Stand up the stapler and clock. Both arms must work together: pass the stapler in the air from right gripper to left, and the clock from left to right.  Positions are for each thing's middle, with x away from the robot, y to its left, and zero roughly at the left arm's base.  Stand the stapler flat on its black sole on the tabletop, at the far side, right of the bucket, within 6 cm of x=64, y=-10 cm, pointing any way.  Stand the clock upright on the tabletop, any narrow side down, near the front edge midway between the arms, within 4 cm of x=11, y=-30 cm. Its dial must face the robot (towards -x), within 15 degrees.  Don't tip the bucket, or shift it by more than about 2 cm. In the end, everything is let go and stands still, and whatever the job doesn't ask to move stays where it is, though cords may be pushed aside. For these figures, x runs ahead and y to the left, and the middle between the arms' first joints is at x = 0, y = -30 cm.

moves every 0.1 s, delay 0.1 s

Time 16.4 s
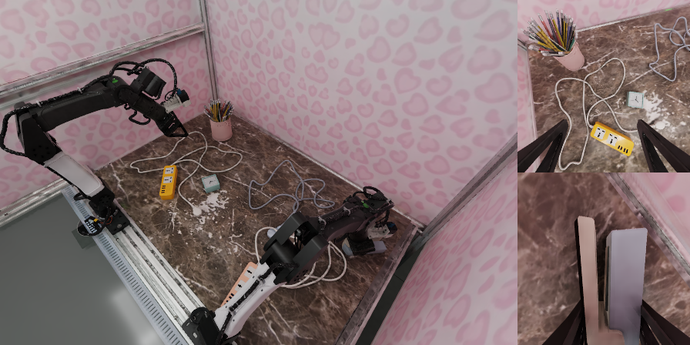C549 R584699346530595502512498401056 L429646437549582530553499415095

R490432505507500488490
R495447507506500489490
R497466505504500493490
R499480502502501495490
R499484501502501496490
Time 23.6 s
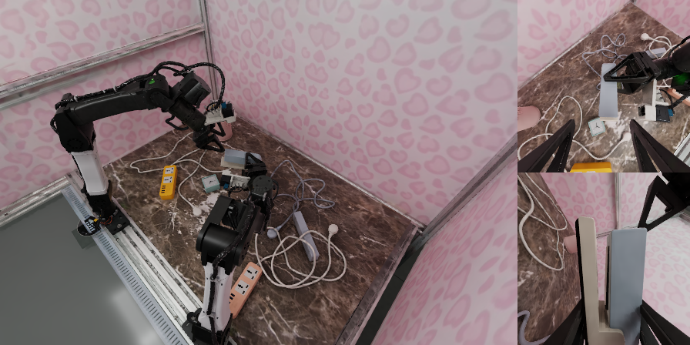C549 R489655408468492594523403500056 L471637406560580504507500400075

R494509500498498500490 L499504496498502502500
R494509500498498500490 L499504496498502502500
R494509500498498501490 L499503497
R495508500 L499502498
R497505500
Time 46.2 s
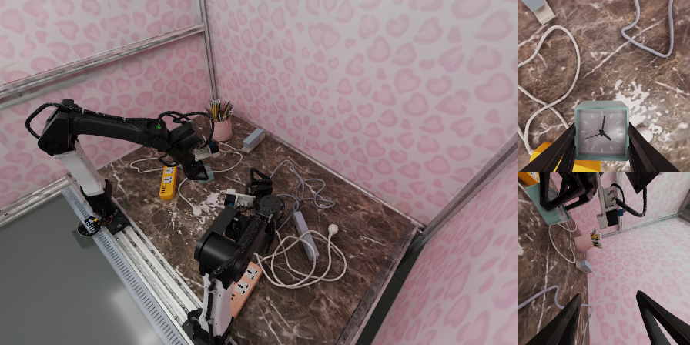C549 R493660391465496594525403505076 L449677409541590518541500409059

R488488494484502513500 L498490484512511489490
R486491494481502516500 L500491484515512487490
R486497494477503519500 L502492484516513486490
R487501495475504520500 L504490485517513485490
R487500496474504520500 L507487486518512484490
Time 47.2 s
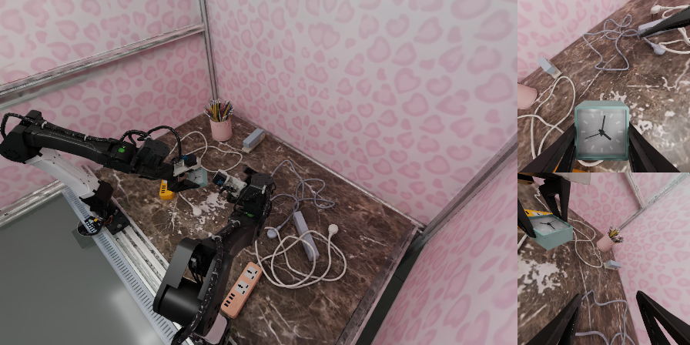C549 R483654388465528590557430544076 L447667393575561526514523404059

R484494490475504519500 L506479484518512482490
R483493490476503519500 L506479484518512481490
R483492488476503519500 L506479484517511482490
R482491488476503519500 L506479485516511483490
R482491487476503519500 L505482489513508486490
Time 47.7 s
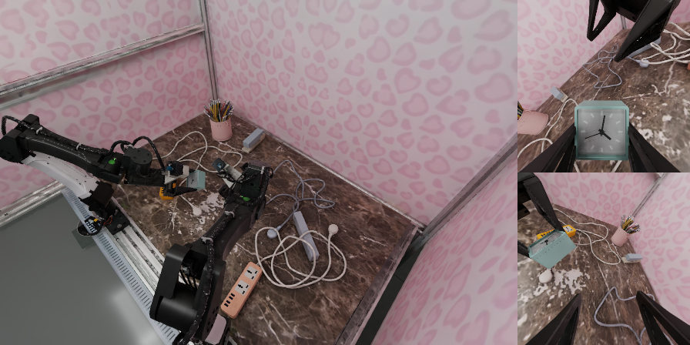C549 R478652386460544581571459557076 L448661386589541522504540408059

R481493488476503519500 L504485492510506488490
R481496488475503519500 L503490496507503492490
R480499488474502520500 L502495498505502494490
R480498487474502520500 L502498500503501496490
R479495486475501521500 L501501500502501497490
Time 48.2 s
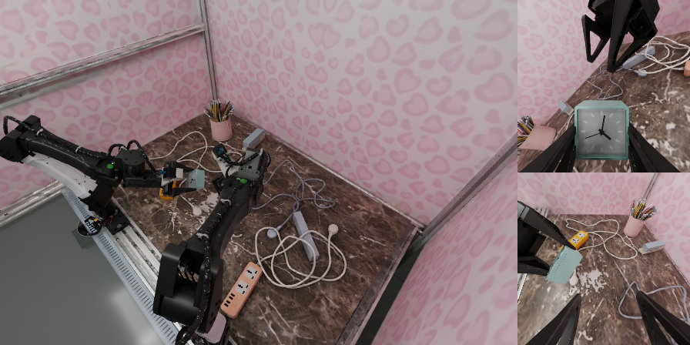C549 R474649384454556569579491560076 L449657383593530520503548412059

R477493486475501521500 L501502500
R476493486475501521500 L500503500
R476493486476501520500 L500503500
R478493486479500519500
R481493487482500517500
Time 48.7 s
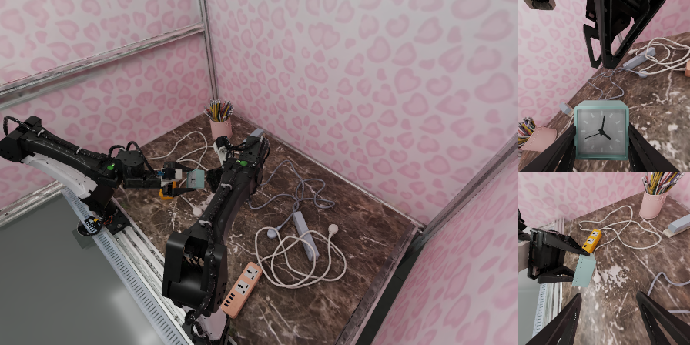C549 R468647381444562555580524555076 L449657384594527520504549413059

R482492488484500515500 L501502500
R483491489485500514500 L501503500
R483490491487499513500 L500503500
R485491492489499512500 L500503499
R486492492491499511500
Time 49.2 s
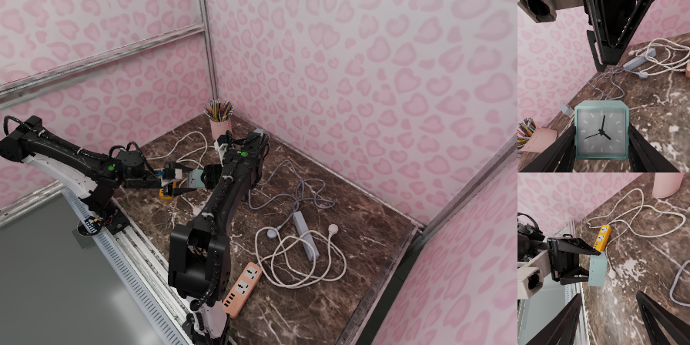C549 R465646379436563545577544547076 L449657383594527520504549413059

R488493493494499508500
R490492495496498506500
R491492497498498505500
R492492498499498504500
R492493498500498504500
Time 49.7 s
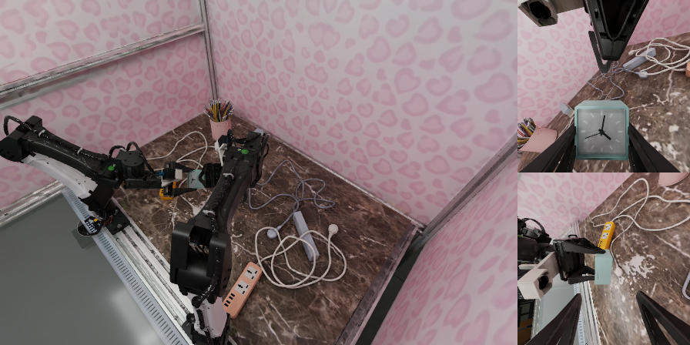C549 R463646378434562541575552542076 L449657384594527520504549413059

R493493498500498503500
R494494499501498503500
R496496500
R498498500
hold
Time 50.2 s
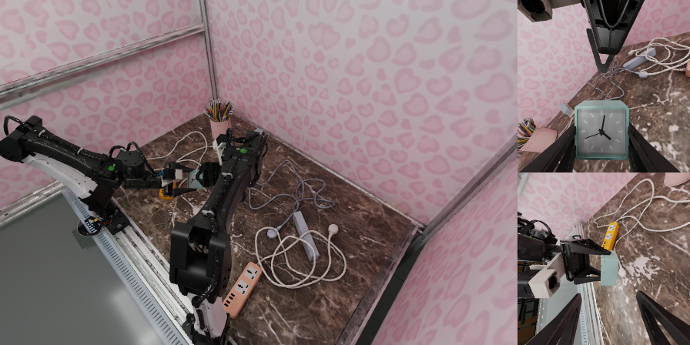C549 R462644377431560540572554543076 L449657383594527520504549413059

hold
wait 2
R499502502
R497504504
R492510509500501498500
R489515514500502498500
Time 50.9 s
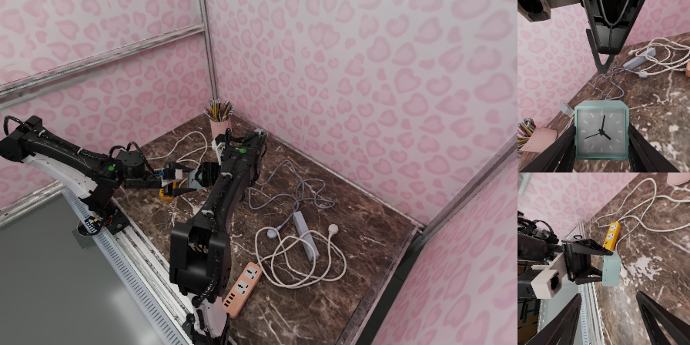C549 R460644377430560540571554544076 L449657383594527520504549413059

R487521516498503498500
R489524516496504497500
R493523515495504497500
R495519512495504497500
R497517510496504497500
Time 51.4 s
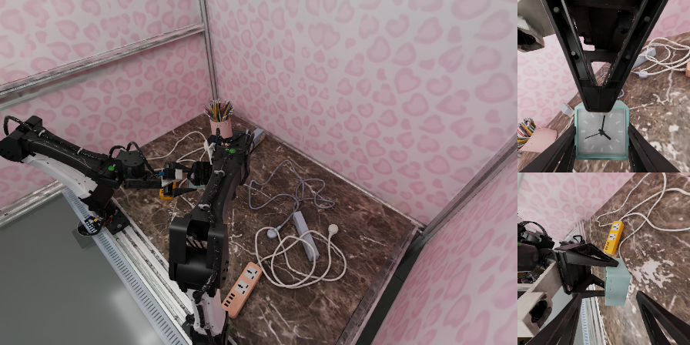C549 R453649381430561537571557542076 L449657384594527520504549413059

R498514508496503497500
R498513508497503497500
R499512508497503497500
R501508507499503497500
R501507507499502497500
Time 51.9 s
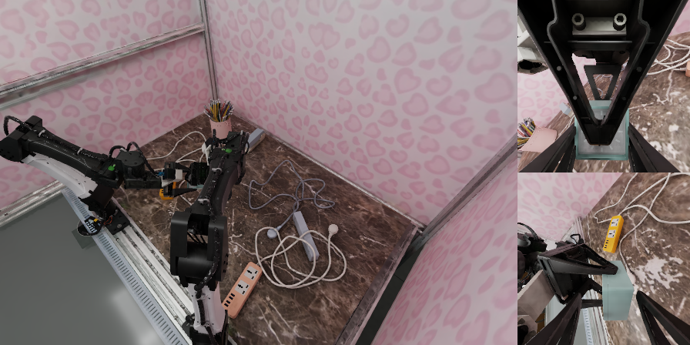C549 R450653383430563533571559538076 L449657384594527520504549413059

R501507508499502497500
R501507507499502497500
R502506505500502497500
R504503504501502497500
R504502504501502497500
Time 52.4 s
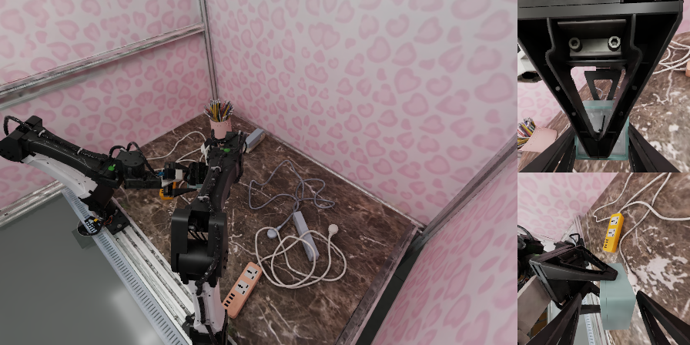C549 R449655384430564532571561536076 L449657384594527520504549413059

R504502504501502497500
R504502504501502497500
R504502504502501497500
R503501503
R502501502
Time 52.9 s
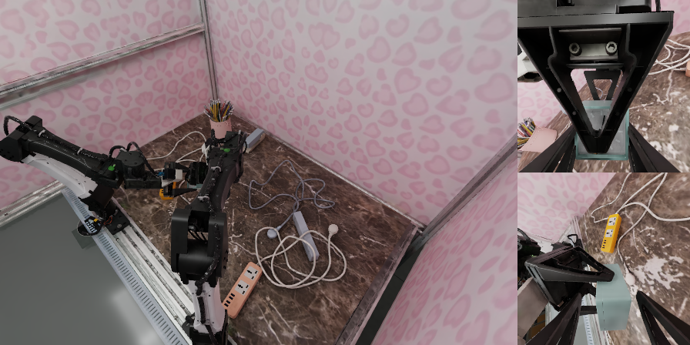C549 R450655384431565533573559535076 L449657384594527520504549413059

hold
hold
hold
hold
R500500499500500500460
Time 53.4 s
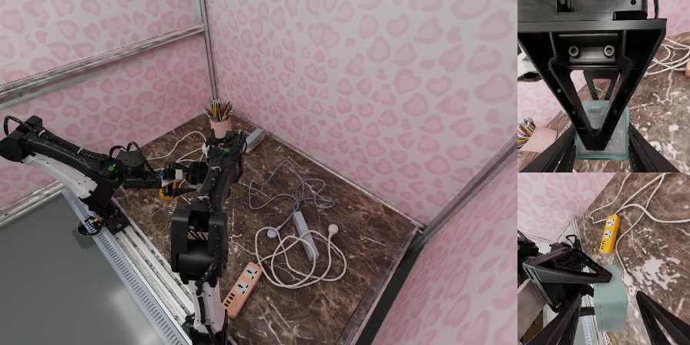C549 R450655385432565534573558535076 L449657384594527520504549413059

R500500499500500500460
R500500499500500500460
R500500499500500500463
R500500499500500500470
R500500499500500500471
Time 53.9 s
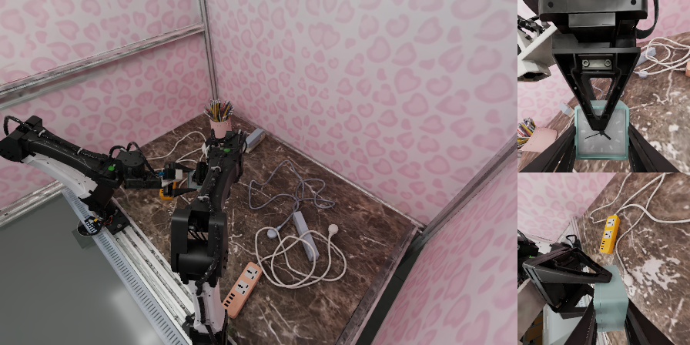C549 R450655385432565534573558535031 L449657384594527520504549413059

R500500499500500500471
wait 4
L500499500500500500521
L500499500500500500521
L500499500500500500519
R500498500
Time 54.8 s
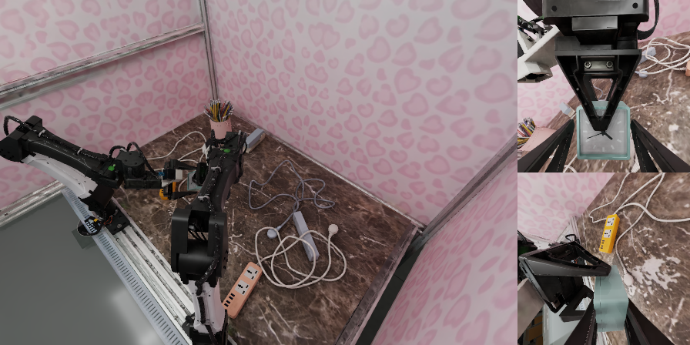C549 R450656385432565534574558535031 L449657384594527520504549413078

R499497500
R499497500
R500497500 L494497499
R499497500 L488496498
R499497500 L475492501500499500500
R499497500 L464492503500498501500
R498499498500499499490 L460498515500494503500
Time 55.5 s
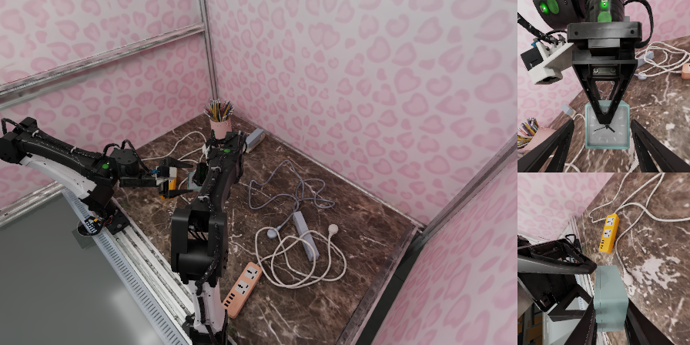C549 R450656385432566534574558535031 L445653383595524519505549413078

R497501496500498497490 L462504525500491505500
R497502495499498497490 L469513527501491508500
R495505491499496493490 L472515533501490508500
R494508487498494490490 L474516535501490508500
R493510484498493488490 L475513535500491507500
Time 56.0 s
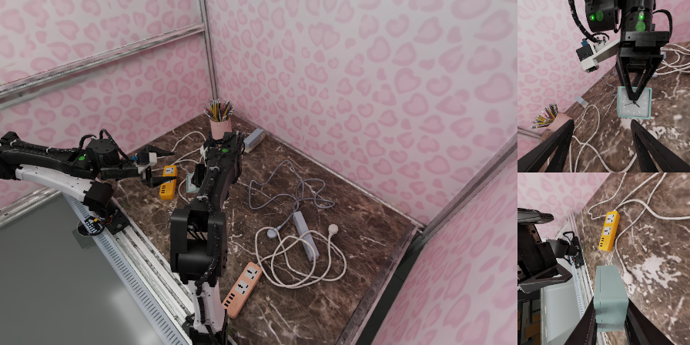C549 R449657383434568531575555537031 L432647392593521529516548414078

R493512481497492486490 L476509533500493506500
R493513479497492485490 L476508531500494506500
R494514478497492484490 L478505528500496505500
R493518475496491482490 L478501526500497504500
R494521473495490481490 L479496525500498503500
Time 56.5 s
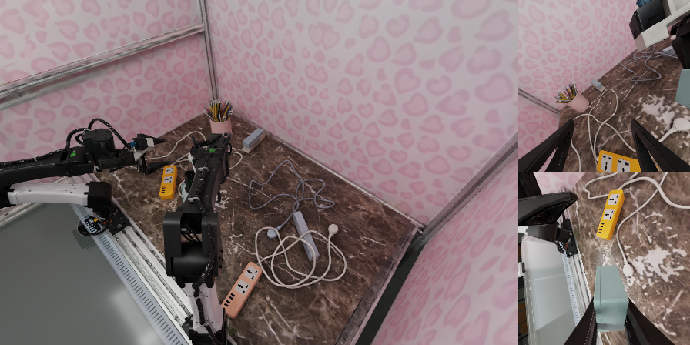C549 R445661377443579523578544544031 L421649410585525546530548418078

R497519476495492483490 L485493517501500501500
R497521475495491481490 L491492509501503500500
R496522472495490479490 L495494503501504500500
R494523469494488477490 L498493500501504500500
R493523467494488476490 L500493498502504500500
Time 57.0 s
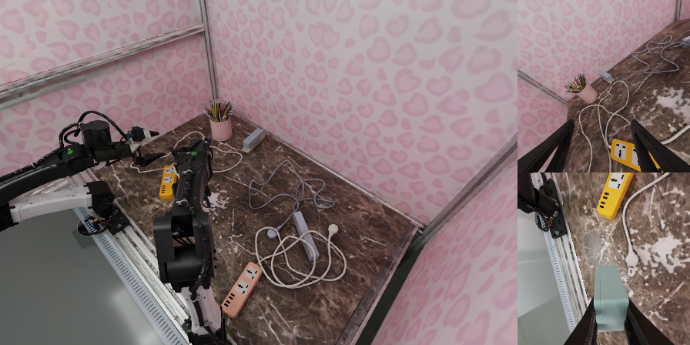C549 R440668369459590513579529554031 L414649419581527551535548419078

R496522468494488475490 L502494496502504500500
R498521467494489474490 L501495497
R500523469494489474490 L501495498
R501527470494490475490 L500495499
R504533475495493479490 L500496499
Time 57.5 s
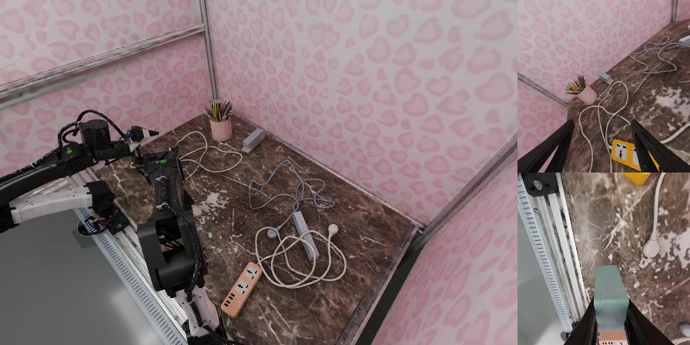C549 R433675357483598503572510569031 L414648418583527549533549419078

R506536481495496483490 L500498500
R507534488496499487490
R506530496498501491490
R504528498499502494490
R504526499498502495490
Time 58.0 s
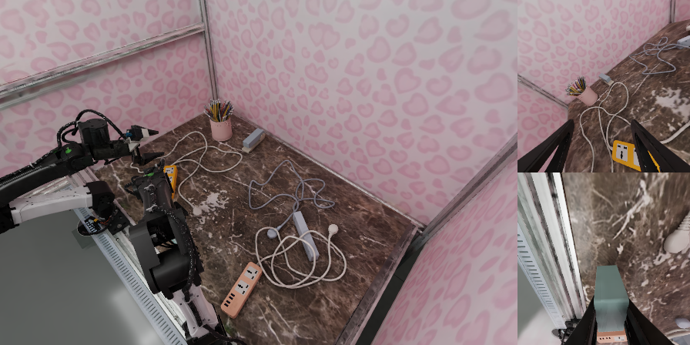C549 R433684351497600500567502574031 L414647418583526549532549419078

R503523499498502496490
R503521499498502496490
R503519497498502496490
R503519496497501496490
R503519496497501496490
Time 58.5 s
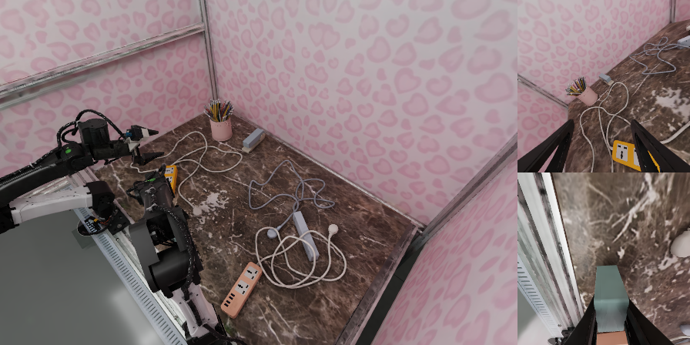C549 R432688351497600501568501573031 L414647418583526549532549419078

R504519496497501496490
R504517495497502496490
R504514496497501496490
R504512496497501496490
R505512496496501496490
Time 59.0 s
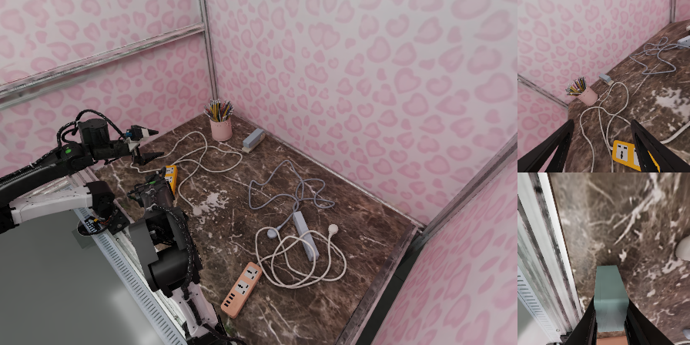C549 R432690351497600502568501573031 L414647418583526549532549419078

R505512495496501495490
R505512495496501495490
R505509495497501496490
R504505496498501498490
R503502497
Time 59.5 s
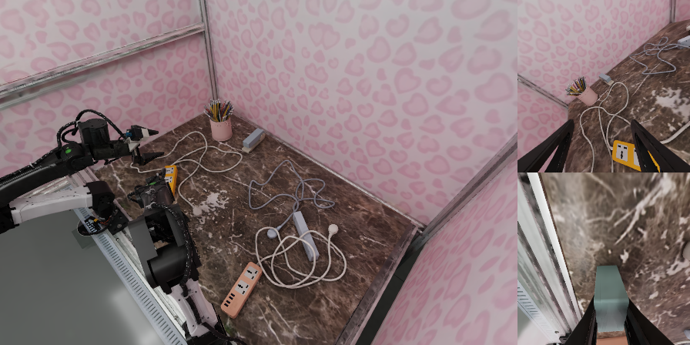C549 R433693351500600500568500573031 L414647418583526549532549419078

R503502497
R503502497
R503502497
R502502498
R502502498
R502501498
R502501498
R501501498
R501501498
R501501498
R502501498
R502501498
R501501498
R501502498
R501501498499500499533
R501501498499500499533
R501501499499500499527
R498497504
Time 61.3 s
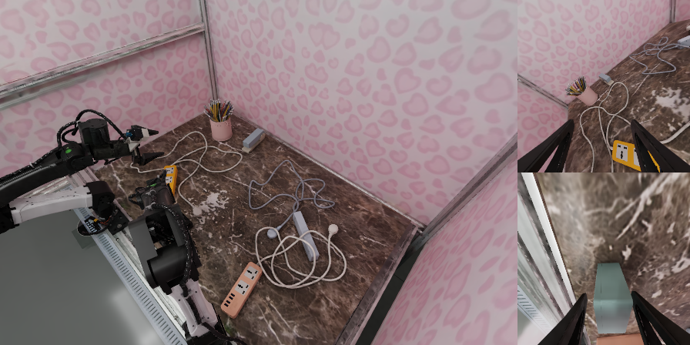C549 R434694349502600498568500573061 L414647418583526549532549419078

R497496506
R496496505
R496491505
R497487504
R498475502
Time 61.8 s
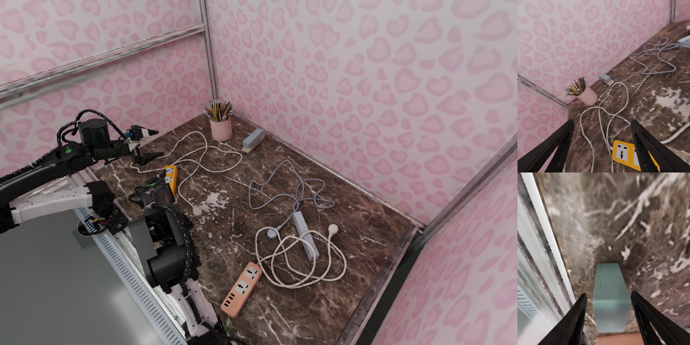C549 R433693350502600498569500573062 L414647418583526549532549419078

R499465500
R500456499
R501452497
R502459494
R503467492
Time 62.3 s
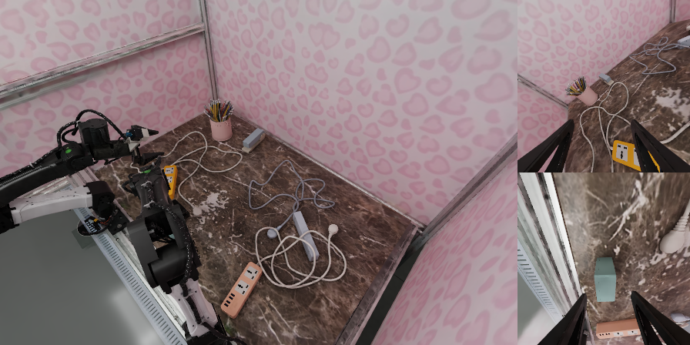C549 R432682353501600499569500573062 L414647418583526549532549419078

R503479491
R502486493
R501489496
R500489498
R499489499503500502500
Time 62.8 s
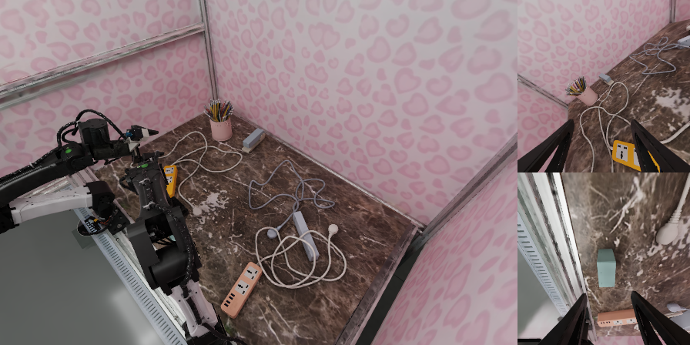C549 R433677351503600496569501573062 L414647418583526549532549419078

R499489500503500502500
R499490500503500502500
R499493500
R499498500
hold
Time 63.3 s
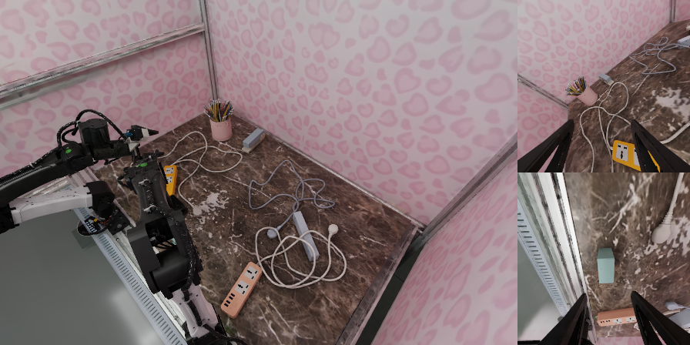C549 R433675351501600499569500573062 L414647418583526549532549419078

hold
hold
hold
hold
hold
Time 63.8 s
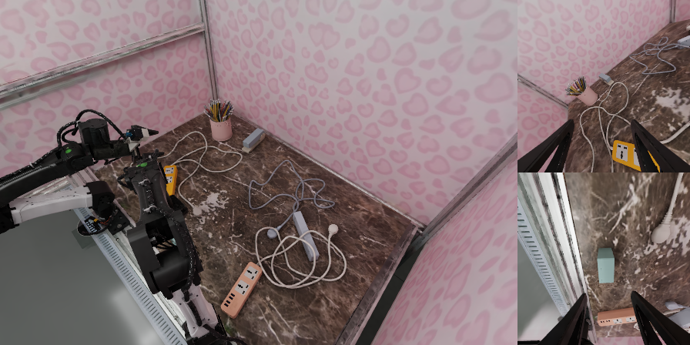C549 R433674351501600499569500573062 L414647418583526549532549419078

hold
hold
hold
hold
hold
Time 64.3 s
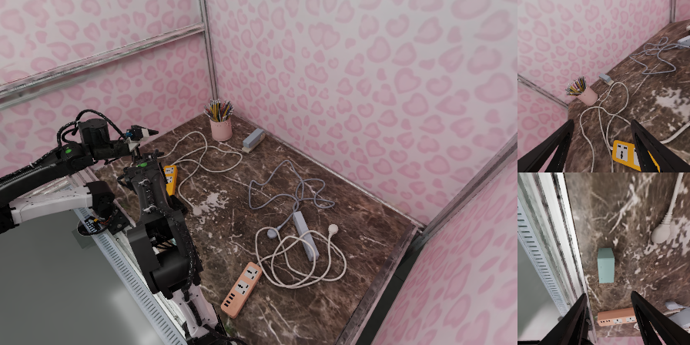C549 R433674351501600499569500573062 L414647418583526549532549419078

hold
hold
hold
hold
hold
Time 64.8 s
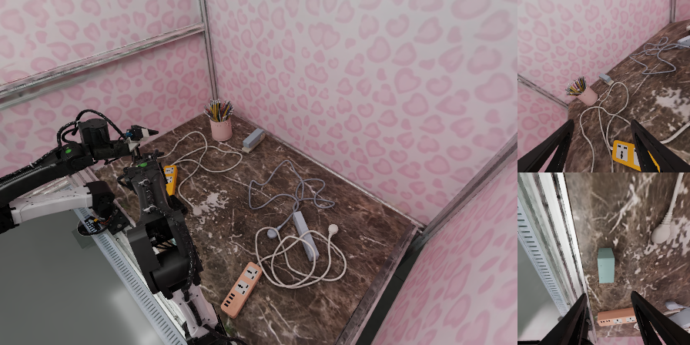C549 R433674351501600499569500573062 L414647418583526549532549419078

done
